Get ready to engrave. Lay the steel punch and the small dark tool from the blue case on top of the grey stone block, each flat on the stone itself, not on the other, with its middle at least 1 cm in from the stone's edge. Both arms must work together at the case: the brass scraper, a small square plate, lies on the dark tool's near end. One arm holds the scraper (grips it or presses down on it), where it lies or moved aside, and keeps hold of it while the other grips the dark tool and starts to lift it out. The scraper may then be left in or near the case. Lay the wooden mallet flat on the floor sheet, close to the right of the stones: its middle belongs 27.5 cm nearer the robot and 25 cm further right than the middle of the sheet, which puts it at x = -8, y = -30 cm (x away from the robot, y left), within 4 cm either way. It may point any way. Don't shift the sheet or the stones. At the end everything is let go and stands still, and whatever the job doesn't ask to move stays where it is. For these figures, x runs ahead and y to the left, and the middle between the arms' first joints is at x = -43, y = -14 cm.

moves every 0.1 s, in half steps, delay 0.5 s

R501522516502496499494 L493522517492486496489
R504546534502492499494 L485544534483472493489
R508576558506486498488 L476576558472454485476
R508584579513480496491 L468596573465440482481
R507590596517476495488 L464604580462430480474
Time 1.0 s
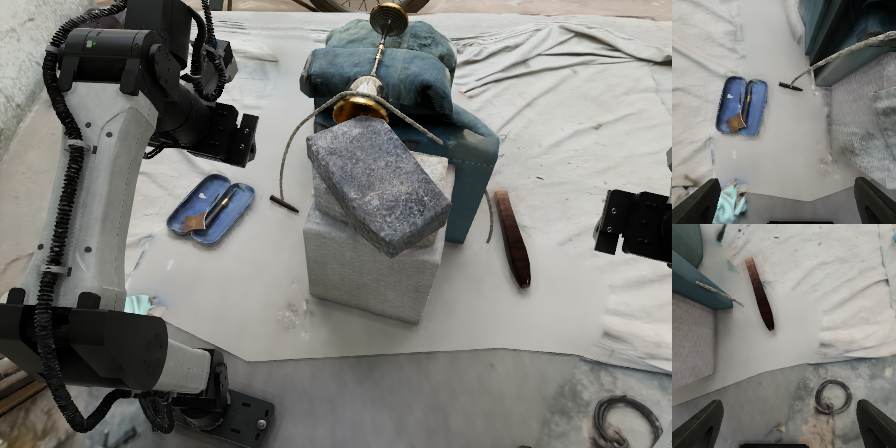C555 R588617329513587547596501471094 L456619368513588546596499474094

R506588609521474494492 L466602580462426480483
R502590616523474493491 L476600577464426480480
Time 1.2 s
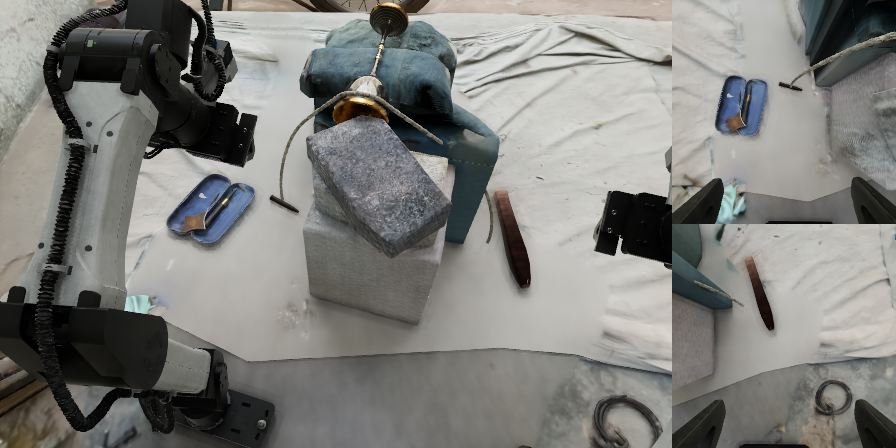C555 R588620330512588546596501471090 L456620369513589545597498476087

R496592616523474493495 L482592579467424481487
R487592615523476493500 L500590575469424480487
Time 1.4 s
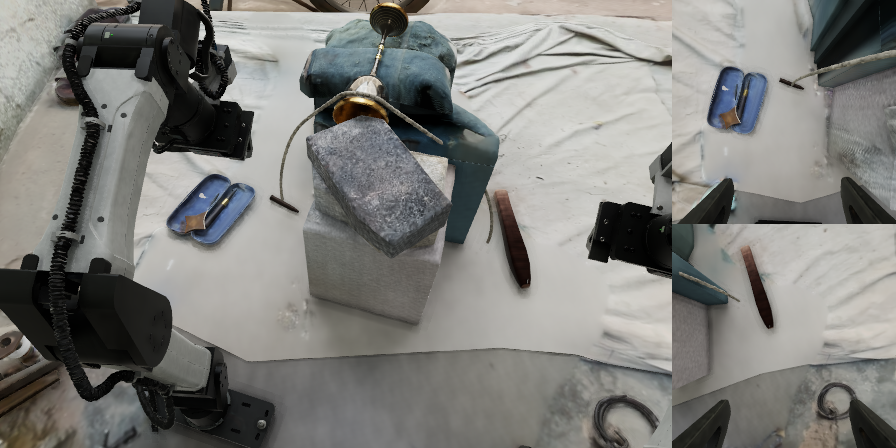C555 R589628332511590543596502473082 L455627374512592538599493486071

R483590614523476493500 L514594571467422481493
R479584609524478495500 L533602561466422479500
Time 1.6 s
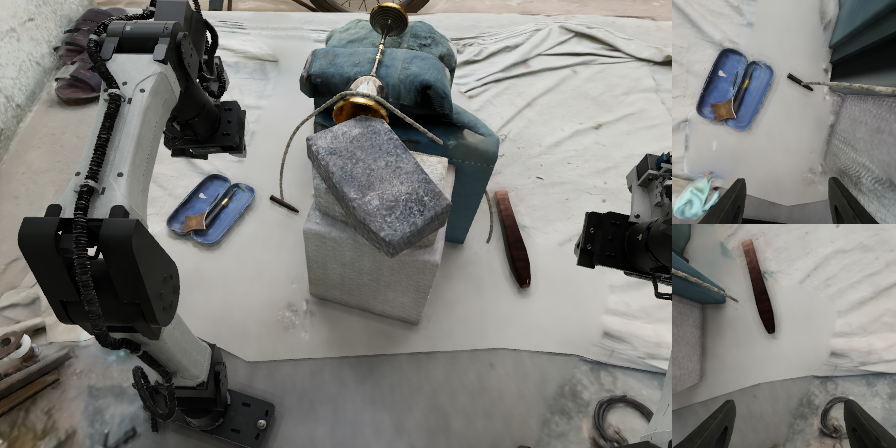C555 R589638337508589544597502477074 L452637380511596528599488504054

R477580601522480495500 L549606556464424478500
R476566591522482495500 L554596546466430477500
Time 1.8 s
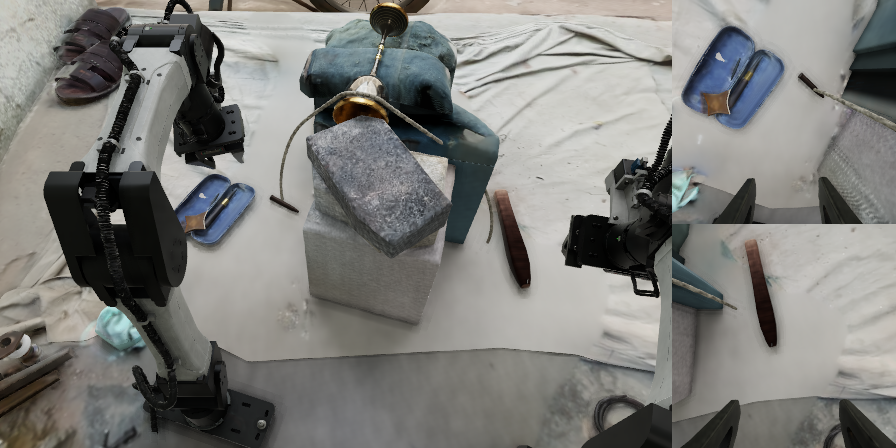C555 R589647344506589546598502483069 L451647386510598517596486523041

R477556582520484496500 L559584541470438478500
R481540569518488497500 L549560529476450482500
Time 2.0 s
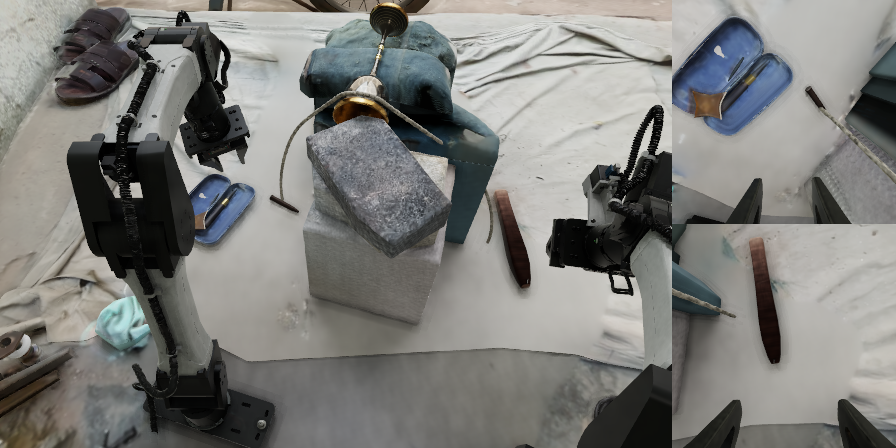C555 R587657351504588548599502488068 L450656392511599510590486541033

R484532555516490497500 L541542523481458485500
R489516539512492498500 L529520512486472490500
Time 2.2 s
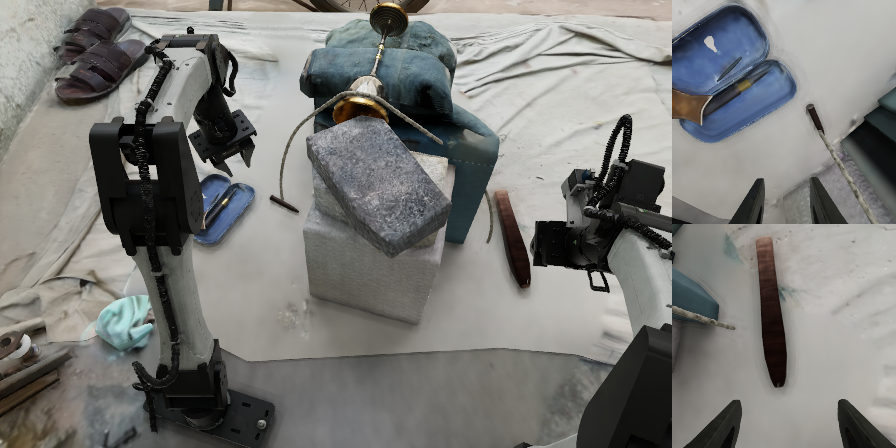C555 R586666357502587549600502493068 L451665397513599503580488558032

R491506526510494499500 L521506502491484492500
R493500517506494500500 L516500497492492494500
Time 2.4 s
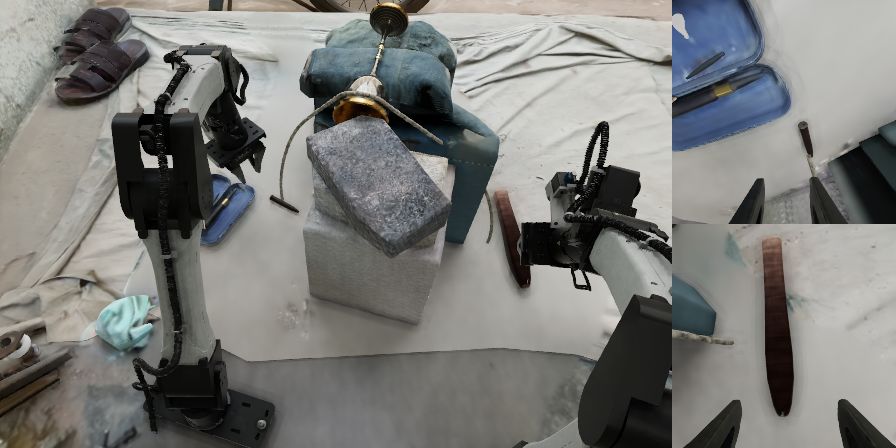C555 R584673363501586551600501496068 L454675401517598497569490572032

R491500513504494501500 L513498496494494494500
R490504509503494501500 L513498494494496494500
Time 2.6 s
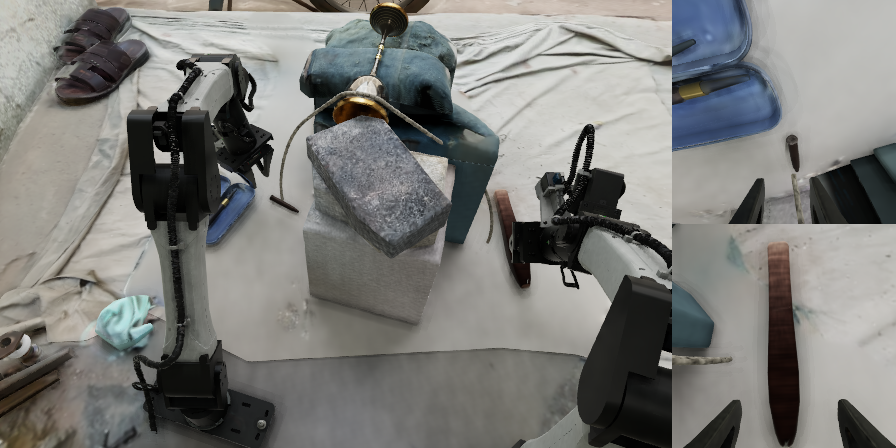C555 R583677367500584554600500499068 L457680404521598494560492580032

R490502509503494501500 L512500492492498494500
R492504507 L510502493492498496500
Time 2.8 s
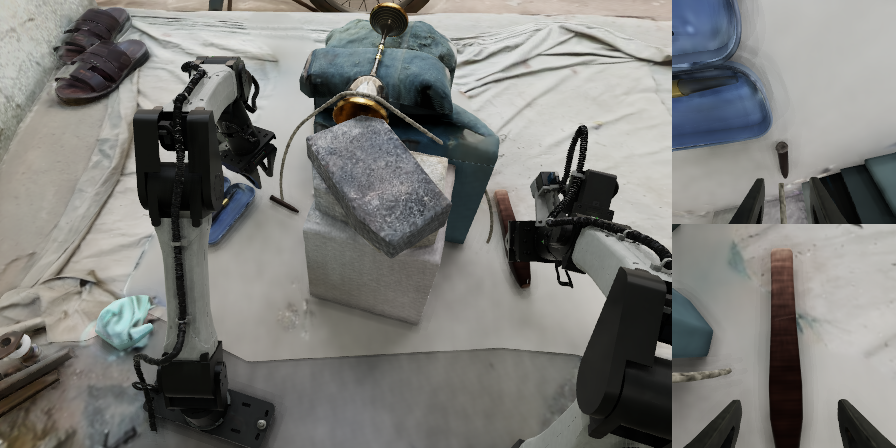C555 R582678369501583555600500500068 L459682405523597494554493584032

R493502504 L507502489493500498500
R497500503 L504502484491500499500
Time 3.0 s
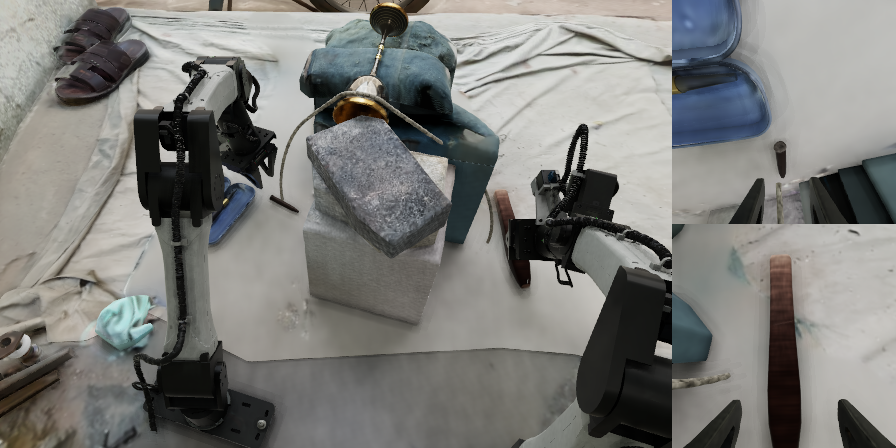C555 R583677370501583556600499500068 L459682405523597494553492585032

L500500487494500500500
L499500490
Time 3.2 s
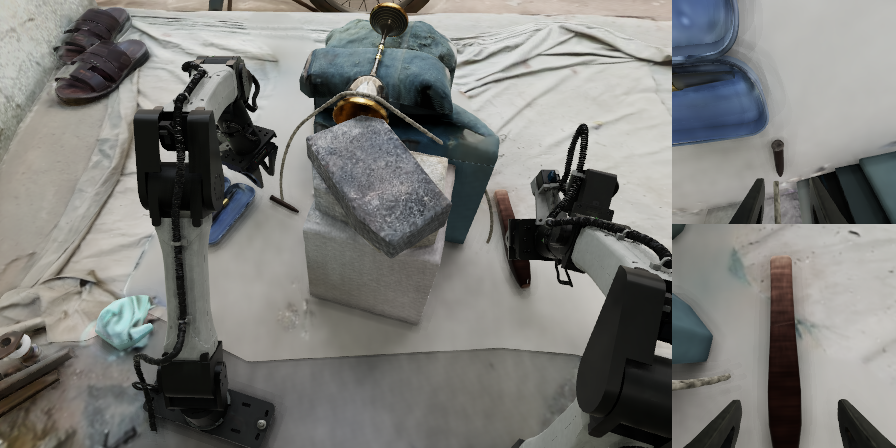C555 R583678370500582557600499500068 L459682406524597495552492585032

L499500496
hold
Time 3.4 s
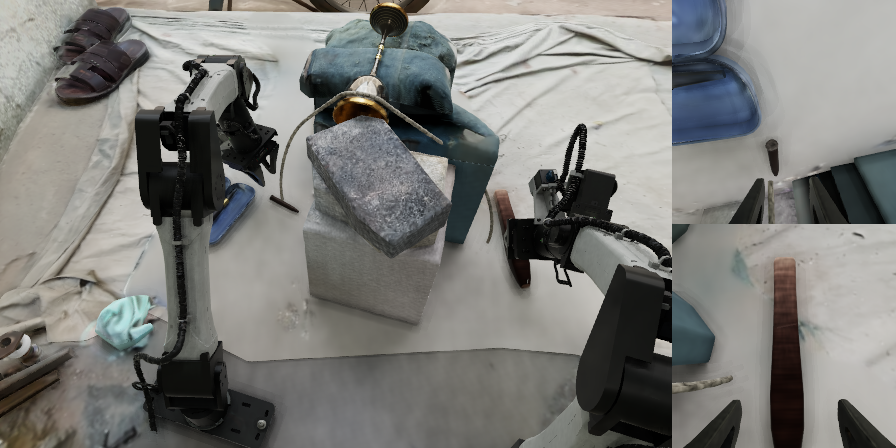C555 R582678370500582557600500501068 L460682407525597495551491585032

hold
hold
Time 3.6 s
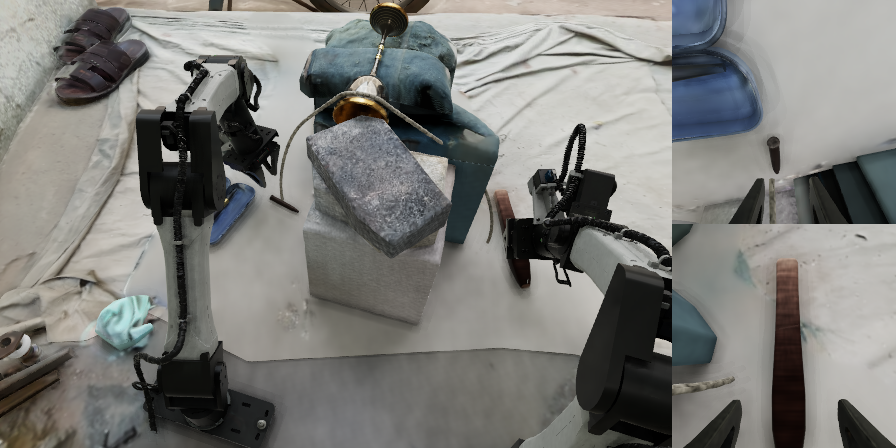C555 R582678371499582557600500502068 L461682406526596493551492585032

hold
R500520500 L503518495495500504500
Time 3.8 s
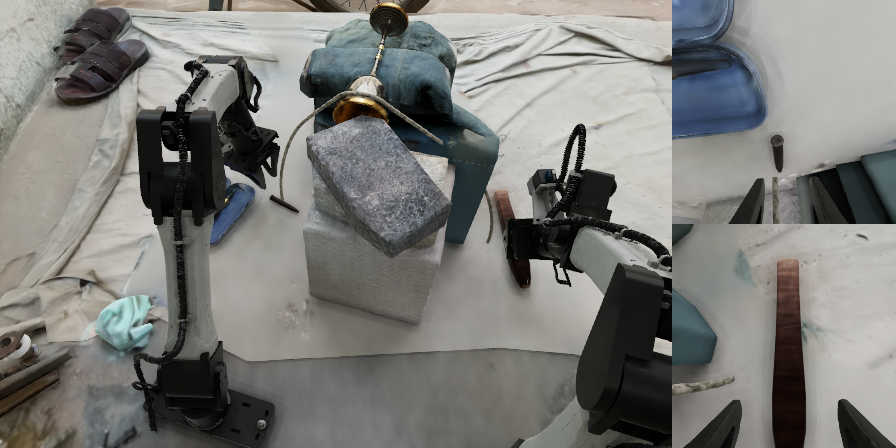C555 R582678371499582557600500502068 L461682405526596492551493586032

R500542500 L507534487491498505500
R499554498 L510546484489498505500
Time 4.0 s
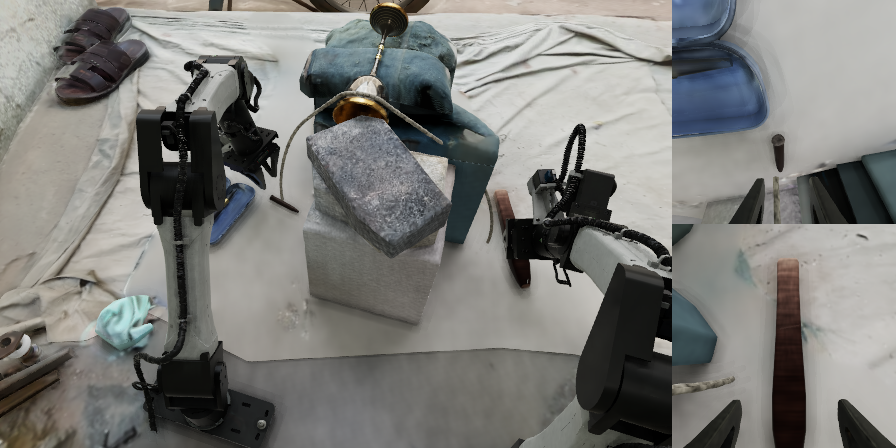C555 R582678371499582557600500502068 L461682405526596492551494586032

R499554496 L509552482489498505500
R500542500 L504550486492498507500
R502534506 L500546494497500505500
R503528503 L497540499
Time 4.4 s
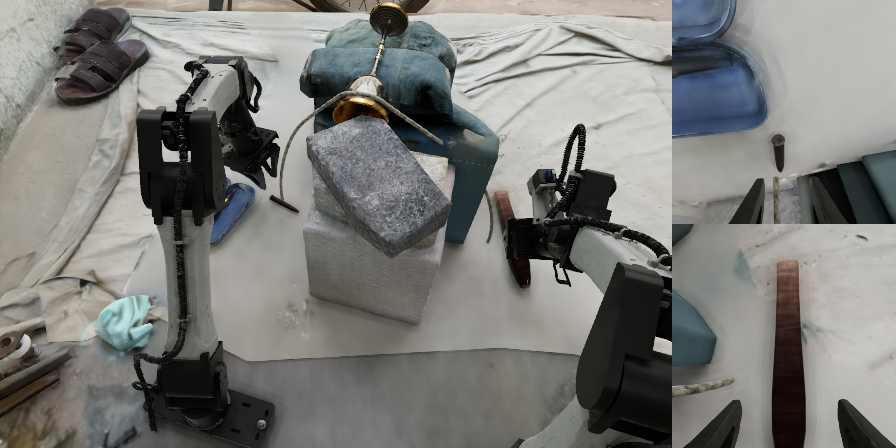C555 R582679371499582558600500502068 L461683405526596491551494586032

R503526501 L498534501
R502514499 L496528501
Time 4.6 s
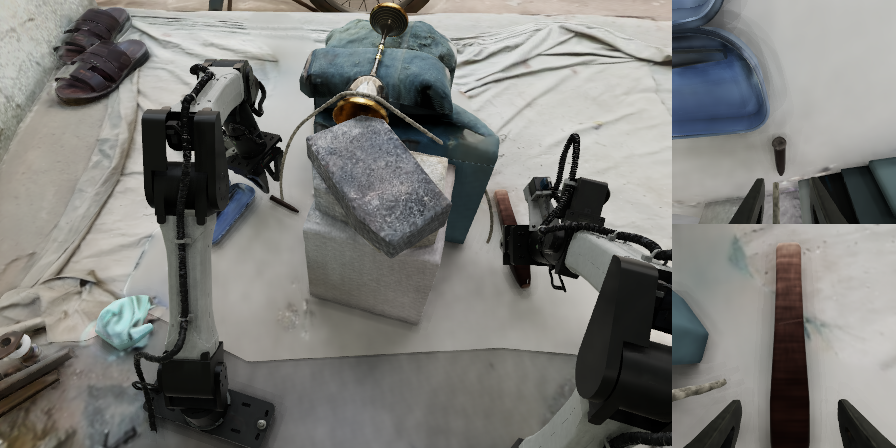C555 R581684370498583556600500502068 L462685403525596488551497586032

R502508499 L497522503
R501504497 L494518502
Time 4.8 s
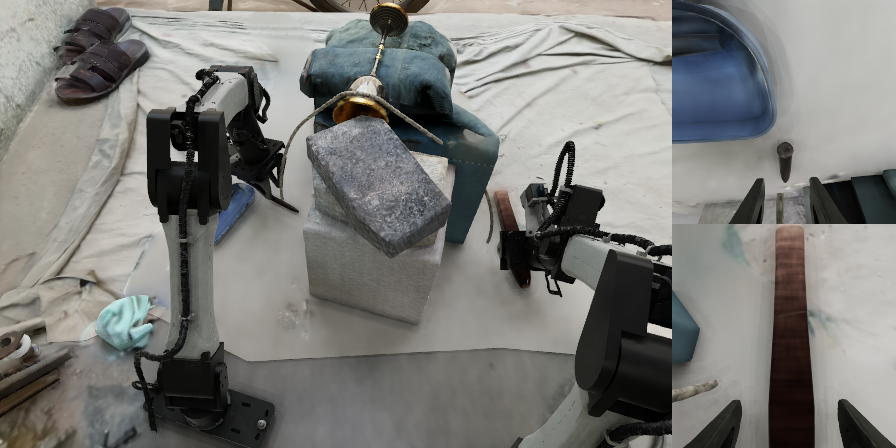C555 R581687370498583556600500502068 L463688402525596485551500586032

R499506496 L494516502
R500506494 L494516500
